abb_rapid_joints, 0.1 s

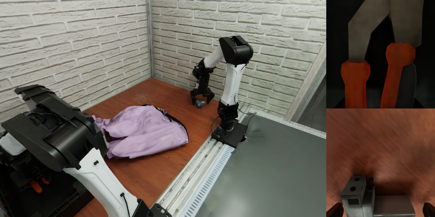R joints -32 93 49 -45 0 12, 216 -441 20, 0 -1 -100, -69 -72 1, 90. L joints 18 116 79 -37 7 14, 422 415 36, 30 -3 -95, 3 -100 4, 65. Camera -159 406 606, 51 -63 -58, -78 -63 0
T_ROB_R: MoveAbsJ [-31.7,92.8,48.7,-44.8,0.3,11.8], vmax, fine, tool0;
T_ROB_R: g_MoveTo 90.3;
T_ROB_L: MoveAbsJ [17.7,115.7,79.3,-36.9,6.7,14.0], vmax, fine, tool0;
T_ROB_L: g_MoveTo 65.2;

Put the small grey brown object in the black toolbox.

T_ROB_R: MoveAbsJ [-31.6,93.3,48.3,-45.0,-0.1,11.8], vmax, fine, tool0;
T_ROB_R: g_MoveTo 90.6;
T_ROB_L: MoveAbsJ [17.8,117.7,78.3,-36.7,6.7,14.1], vmax, fine, tool0;
T_ROB_L: g_MoveTo 24.8;
